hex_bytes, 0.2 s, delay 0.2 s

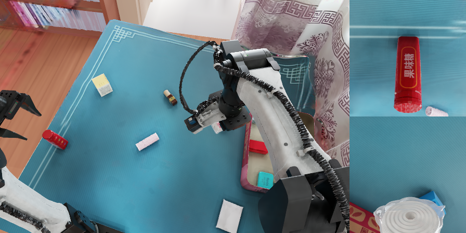R 133 588 255, 0 100 -2, -40 2 92, 36. L -384 567 236, 36 93 -10, 28 -1 96, 67. Camera 699, 0 91 42, 100 0 0

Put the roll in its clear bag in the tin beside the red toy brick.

7137F18067F47F3903BCA800800800800800800467
